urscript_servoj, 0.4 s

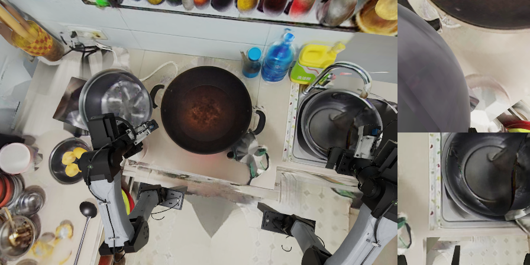R joints -14 77 99 -83 -6 -12, 279 -329 313, 50 -1 -87, 0 -100 1, 92. L joints 19 68 93 -87 4 69, 221 342 307, 46 8 -88, -68 -61 -41, 11. Camera 131 29 1042, 17 13 -98, 20 -97 -10
servoj([-0.2426, 1.3468, 1.7284, -1.4464, -0.1129, -0.2119]) # right
rq_move(0) # right
servoj([0.3246, 1.1868, 1.6160, -1.5207, 0.0690, 1.2014]) # left
rq_move(224) # left

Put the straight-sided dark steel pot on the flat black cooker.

servoj([0.5348, 1.2625, 1.7007, -1.4196, 0.1171, 1.3099]) # left
rq_move(255) # left
